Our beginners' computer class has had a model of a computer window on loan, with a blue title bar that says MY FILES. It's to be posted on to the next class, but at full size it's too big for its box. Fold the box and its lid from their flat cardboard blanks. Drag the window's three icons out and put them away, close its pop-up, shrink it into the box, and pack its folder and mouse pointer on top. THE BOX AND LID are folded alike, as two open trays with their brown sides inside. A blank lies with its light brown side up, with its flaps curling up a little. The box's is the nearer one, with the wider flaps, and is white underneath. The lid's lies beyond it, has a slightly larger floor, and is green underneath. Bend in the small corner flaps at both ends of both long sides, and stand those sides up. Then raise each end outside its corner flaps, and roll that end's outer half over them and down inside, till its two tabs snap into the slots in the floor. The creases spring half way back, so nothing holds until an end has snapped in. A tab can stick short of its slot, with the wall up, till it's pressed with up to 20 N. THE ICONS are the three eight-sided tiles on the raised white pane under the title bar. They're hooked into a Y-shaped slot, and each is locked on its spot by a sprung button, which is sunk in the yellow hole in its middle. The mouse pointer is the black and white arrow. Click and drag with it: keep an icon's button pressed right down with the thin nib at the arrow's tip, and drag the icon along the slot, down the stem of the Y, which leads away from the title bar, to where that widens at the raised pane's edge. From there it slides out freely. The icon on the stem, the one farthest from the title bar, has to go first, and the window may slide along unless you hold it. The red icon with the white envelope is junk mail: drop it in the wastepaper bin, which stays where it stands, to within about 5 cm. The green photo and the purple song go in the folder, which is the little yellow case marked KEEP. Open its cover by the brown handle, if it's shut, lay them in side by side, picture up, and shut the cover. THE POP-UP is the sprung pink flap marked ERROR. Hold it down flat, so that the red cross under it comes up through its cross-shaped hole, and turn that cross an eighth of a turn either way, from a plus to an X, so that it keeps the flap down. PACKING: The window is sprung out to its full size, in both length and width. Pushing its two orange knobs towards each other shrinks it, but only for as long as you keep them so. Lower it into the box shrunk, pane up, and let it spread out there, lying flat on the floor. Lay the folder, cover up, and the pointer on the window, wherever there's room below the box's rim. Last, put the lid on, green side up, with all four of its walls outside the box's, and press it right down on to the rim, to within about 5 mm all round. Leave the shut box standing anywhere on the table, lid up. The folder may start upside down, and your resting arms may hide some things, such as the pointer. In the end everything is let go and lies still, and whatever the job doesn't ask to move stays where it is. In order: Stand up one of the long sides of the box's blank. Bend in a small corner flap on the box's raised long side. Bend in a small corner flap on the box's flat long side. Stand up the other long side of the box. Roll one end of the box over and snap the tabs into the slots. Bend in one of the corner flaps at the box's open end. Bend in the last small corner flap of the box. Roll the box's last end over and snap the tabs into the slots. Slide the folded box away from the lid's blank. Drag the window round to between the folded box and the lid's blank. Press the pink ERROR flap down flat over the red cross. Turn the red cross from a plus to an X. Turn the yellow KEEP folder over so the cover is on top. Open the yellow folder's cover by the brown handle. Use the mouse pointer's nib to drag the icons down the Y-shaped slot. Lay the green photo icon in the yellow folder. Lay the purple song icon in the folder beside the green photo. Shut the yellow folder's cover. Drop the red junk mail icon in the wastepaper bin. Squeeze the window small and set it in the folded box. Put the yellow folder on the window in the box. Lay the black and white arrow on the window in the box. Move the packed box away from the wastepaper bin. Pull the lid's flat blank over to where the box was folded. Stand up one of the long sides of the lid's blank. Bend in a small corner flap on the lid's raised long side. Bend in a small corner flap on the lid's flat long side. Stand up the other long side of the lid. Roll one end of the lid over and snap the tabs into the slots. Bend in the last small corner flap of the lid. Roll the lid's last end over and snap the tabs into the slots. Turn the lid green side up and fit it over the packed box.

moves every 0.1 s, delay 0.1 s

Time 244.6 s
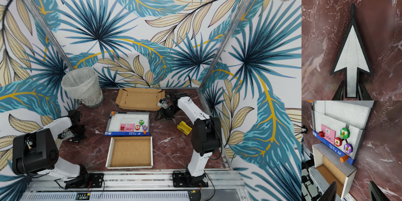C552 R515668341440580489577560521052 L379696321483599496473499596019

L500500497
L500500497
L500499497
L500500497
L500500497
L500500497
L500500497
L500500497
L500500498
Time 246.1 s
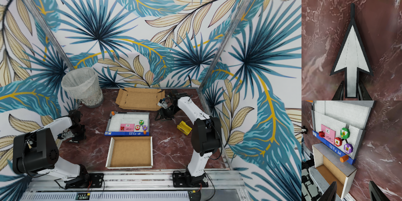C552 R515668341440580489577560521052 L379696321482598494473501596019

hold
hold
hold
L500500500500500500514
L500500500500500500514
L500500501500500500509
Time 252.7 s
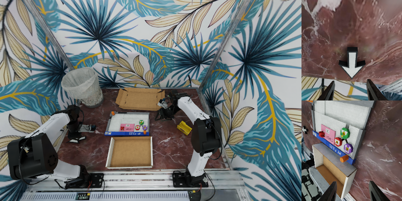C552 R515668341440580489577560521052 L380684320474596494527501404050

L501522499
L500522501
L499519503
L499518503
L500517502
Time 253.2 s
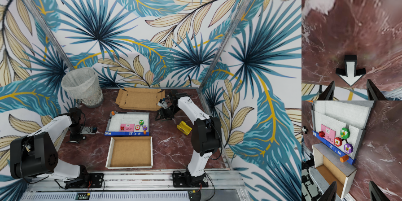C552 R515668341440580489577560521052 L380689319474596495526502404050

L501516501
L501514500
L501513500
L501514500
L501516499
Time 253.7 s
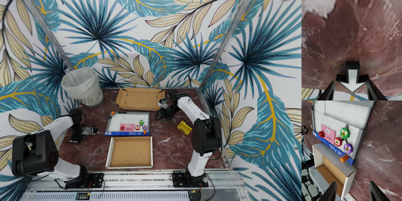C552 R515668341440580489577560521052 L380693320474596496526503404050

L501513498
L501510498
L501507499
L501507499
L502507498
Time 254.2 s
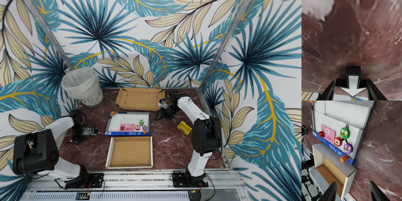C552 R515668341440580489577560521052 L380695320474596496526503404050

L502507497
L502507497
L501507497
L502507497
L502507497
L502507497
L501507497
L501507497
L501506497
L501504498
L501504498
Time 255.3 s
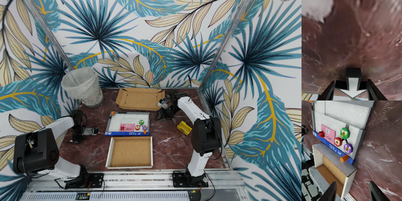C552 R515668341440580489577560521052 L380695320474597496526503404050

L501504498
L501504498
L501504498
L501504498
L500503498
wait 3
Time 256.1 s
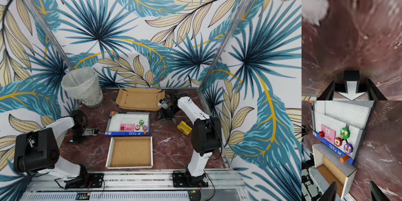C552 R515668341440580489577560521052 L380696319475597495526501404050

L500500500500499500485
L500500499500499500485
L500500499500500500492
hold
hold
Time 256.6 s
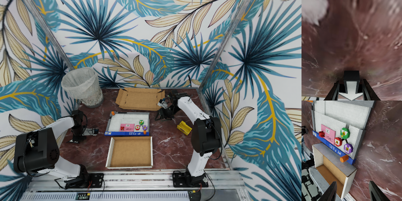C552 R515668341440580489577560521052 L380696319475597494526501404035

hold
L500499501500500500482
L500499501500500500482
L500499501500500500491
hold
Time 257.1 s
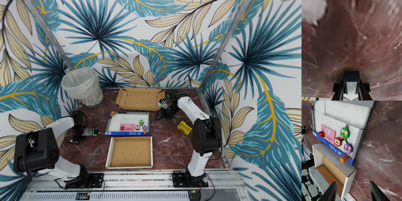C552 R515668341440580489577560521052 L380696319475597494527501404020

hold
hold
L500499500500500500480
L500499501500500500480
L500499501500500500481
L500499501500500500482
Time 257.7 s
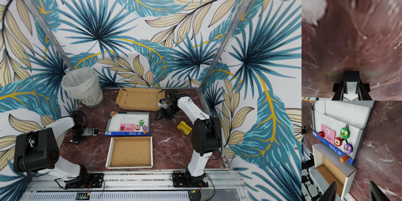C552 R515668341440580489577560521052 L380696319475597494527501404019

L500499500500500500482
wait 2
L500488500
L500476500
L500465501
L499458501
L500456498
L501457494
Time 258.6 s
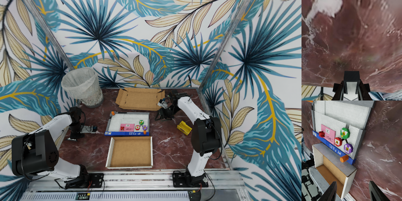C552 R515668341440580489577560521052 L380688321475597495527502404019

L502470493
L501482492
L501491493
L501493495
L500493498
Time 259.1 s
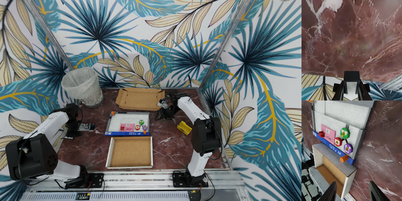C552 R515668341440580489577560521052 L380680320476597493527500404019

L500493499
L499493500
L499493500
L499493500
L499493500
L500493500
L500494500
L500496501
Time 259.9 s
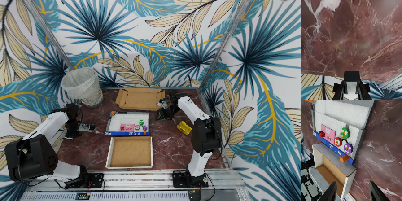C552 R515668341440580489577560521052 L380680319476597493527500404019

L499497501
L499497501
L500497501
L500497501
L500497501
L499497502
L499497502
L500498502
L500498501
L499498501
L518484505508493490490
L537471508515486478490
L553459512521480469490
L561456512522476464490
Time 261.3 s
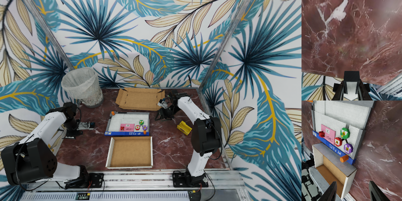C552 R515668341440580489577560521052 L385674321486599501532506405019

L565458510521475460490
L567459510520474458490
L568457513520475457490
L568456515521475457490
L572464516523477459490
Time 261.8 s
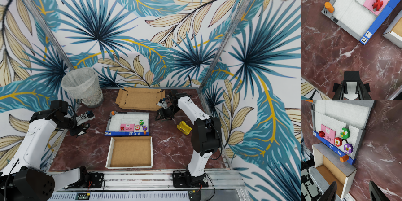C552 R515668341440580489577560521052 L407656324523592532562512422019

L573470520525478463490
L573473525529477467490
L570471532532475469490
L565469538534472470490
L559464544536467470490
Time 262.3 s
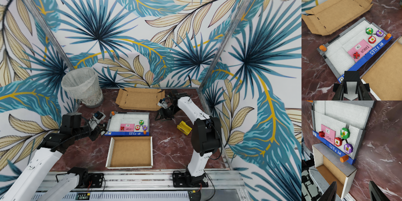C552 R515668341440580489577560521052 L437651323545567560577506436019

L554463548535466471490
L551461549534466471490
L546470552528471475490
L544481551521477480490
R500500501 L543489548516483483490
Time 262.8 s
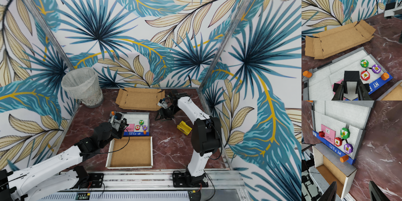C552 R515668341440580489577560521052 L464654335538542582589507455019

L549488545515488483490
R499500502 L552486541514492483490
R499500502 L550489536513494484490
R499500502 L533492524511495486490
R499500502 L518495515510495488490
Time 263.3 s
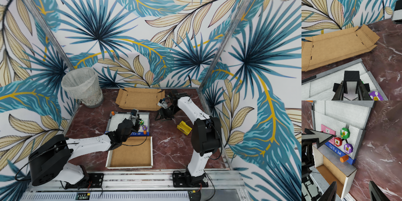C552 R515668341440580489577560521052 L482664349533535588593506463019

R499500502 L506491507508495489490
L504486505508496489490
L505486503506498490490
L505488502506498491490
L505489501505499491490
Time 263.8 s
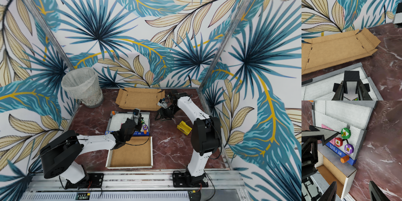C552 R515668342440580489577560521052 L484664351531531590594505466019

L505489501505499491490
L505489501505499491490
L505489501505499492490
L505489501505499492490
L505490501505499492490
L505490501505499492490
L505489501505499492490
L505489501505499492490
L505489501505499491490
L505489501505499492490
L505489501505499492490
L505490501505499492490
L505489501505499492490
L505489501505499492490
L505490501505499492490
L505489501505499492490
L505490501505499492490
L505490501505499492490
L505489501505499492490
L505490501505499492490
L505489501505499492490
L505490501505499492490
L505489501505499492490
L505489501505499492490
L505490501505499492490
L505489501505499492490
L505490501505499492490
L505489501505499492490
L505489501505499492490
L505490501505499492490
L505490501505499492490
L505490501505499492490
L505489501505499492490
L505490501505499492490
L505490501505499492490
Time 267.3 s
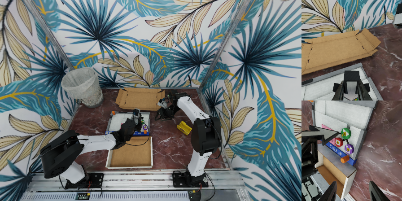C552 R515668342440580489577560521052 L484664351531530590594505466019

L505490501504499492490
L505490501504499492490
L505490500504499493490
L505490500504499493490
L501487499504500493490
L498484497504500493490
L499479498504500493490
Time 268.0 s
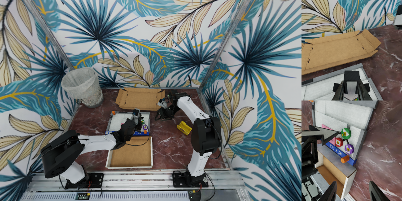C552 R515668342440580489577560521052 L483664351531530590594504467019

L502472499504500493490
L506471501504500493490
L510474502503500494490
L512480503503500494490
L512486502503500494490
